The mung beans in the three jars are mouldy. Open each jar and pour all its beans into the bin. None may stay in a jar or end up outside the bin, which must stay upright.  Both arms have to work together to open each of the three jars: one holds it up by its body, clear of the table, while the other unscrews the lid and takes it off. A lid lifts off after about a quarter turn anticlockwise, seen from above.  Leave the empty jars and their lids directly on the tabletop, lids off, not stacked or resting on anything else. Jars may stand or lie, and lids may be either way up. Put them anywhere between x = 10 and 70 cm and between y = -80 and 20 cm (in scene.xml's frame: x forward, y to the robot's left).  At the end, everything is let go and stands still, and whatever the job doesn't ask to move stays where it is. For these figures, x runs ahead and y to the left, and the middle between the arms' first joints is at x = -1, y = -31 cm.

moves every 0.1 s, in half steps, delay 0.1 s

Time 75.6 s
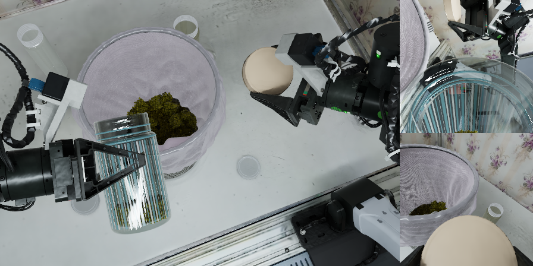C571 R529634323421539548545484588075 L480613285595524518528406479076

R522596627505562517490 L516514563363464496490
R511592623507558517490 L515516559363464496490
R500592617507556517490 L516514550362464493490
R494588611507554517490 L517512547361464490490
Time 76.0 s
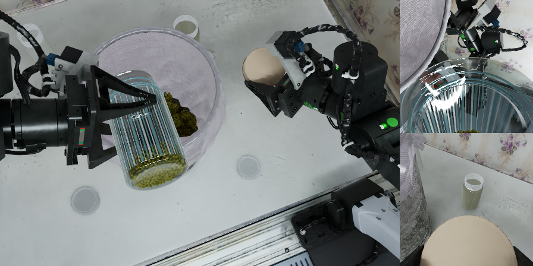C571 R531659338435545562566494574075 L483611298594531517523410536076

R493586595509550516490 L517512542359464490490
R493586585512546515490 L517510542359462490490
R497582563511538510490 L517510548369464491490
R500580547508530507490 L517510548380464491490
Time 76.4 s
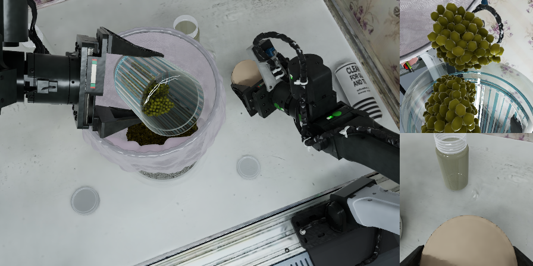C571 R529686346448555565578501562075 L486610308593535515509442581076

R503552533512522507490 L516512544401472492490
R504534525515516505490 L514516539417476494490
R505514517516512504490 L511518527442484496490
R505506515516510504490 L508522518459492496490
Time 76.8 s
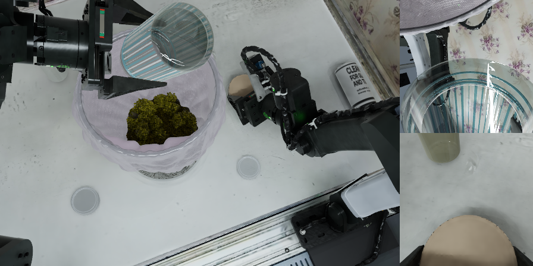C571 R529703347453561564582503557075 L488607317592535516494472596076

R509502512513510500490 L507524505469496497490
R512504507509508499490 L504524499475498499490
R512496509511508500519 L505524498477500500490
R511490510511508500519 L505524498478500501490
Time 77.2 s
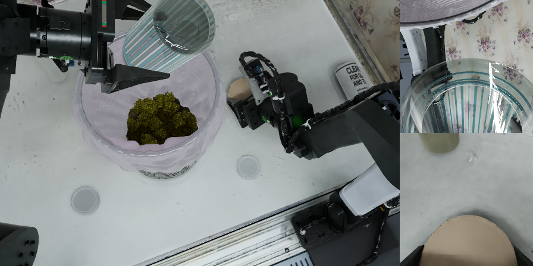C571 R529706346454562564582503557075 L488607319592535516491478597076

R511488510511508500517 L505526498478500501490
R509488510511508500500 L504530495477500500490
R509488512511508500500 L503528497479500499490
R509488512511508500500 L503524499483500500490
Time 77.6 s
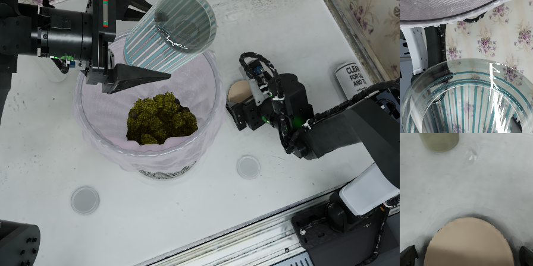C571 R529706346454562564582503557092 L488608319592536515491482598076

R509488510510508502500 L501510498492500499490
R506492506508506501500
R502494505504504499500 L501494496
R499496504 L501494496
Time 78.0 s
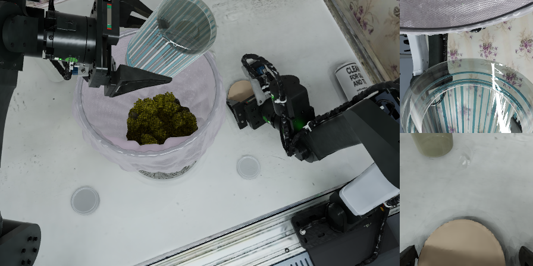C571 R530705347456559568584501554092 L488611319592537514490488599076

L501494496
L501492496
L501492498
L499488496
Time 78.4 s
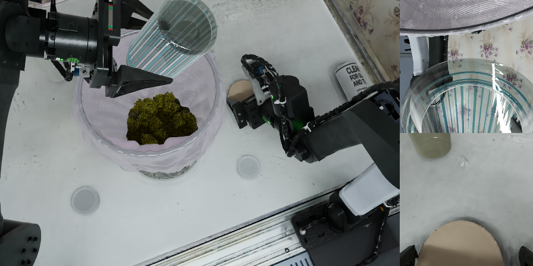C571 R530705348457559568584500554092 L489612319592537513491489599076

L499490496
L499490496
L499492496
L498492495
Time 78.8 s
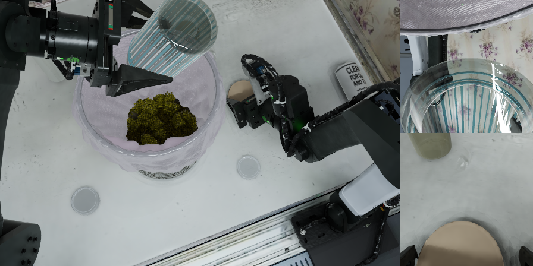C571 R530705348457558569584500554092 L489612319592537513491488599076

L498492495
L499496496
hold
hold
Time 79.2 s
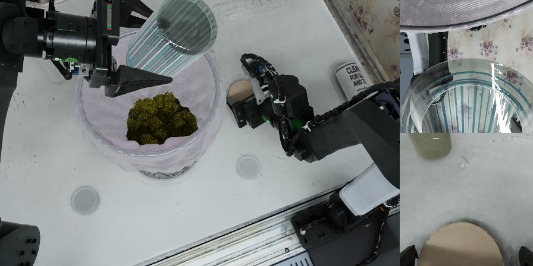C571 R530705348457559568584500554092 L489610318592536513491487599076

hold
hold
L499504502
L499502502
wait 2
R514516486489502494500 L490496516523502502490
R526534469478504486500 L483490530545502505490
R525514466476504485500 L455482541573500509490
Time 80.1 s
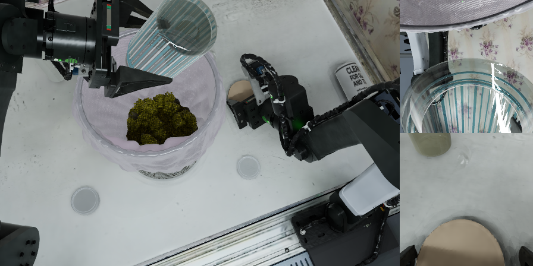C571 R530706347458561567584500553092 L489610319592536514491485598076

R520486469481502487500 L429476549595498513490
R505440485497500497500 L384472550613490517490
R496418494508498503500 L356466550626484522490
R496426501511500506500 L336476547630478530490
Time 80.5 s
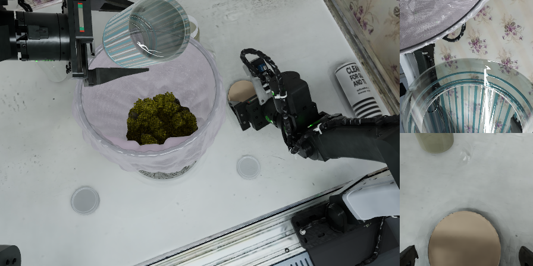C571 R531699344458564565584501554092 L477609323591532528490453587076

R496440505511500506500 L327482548629476536490
R501474503 L324494545630476547490
R504492501 L325502543627476554490
R504498499 L330516535624476568490
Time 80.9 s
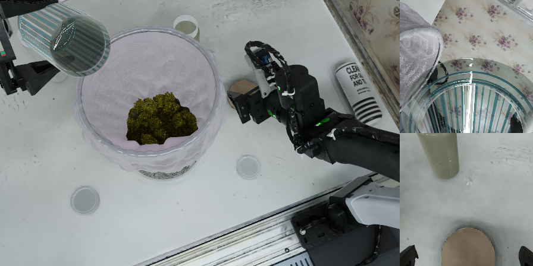C571 R530690345455558568584501555092 L449610327580522556488415551076

R504496501 L337522527623474578490
R501496503 L362534518618476591490
R501494503 L380544514615476599490
R501492504 L412556513612480608490
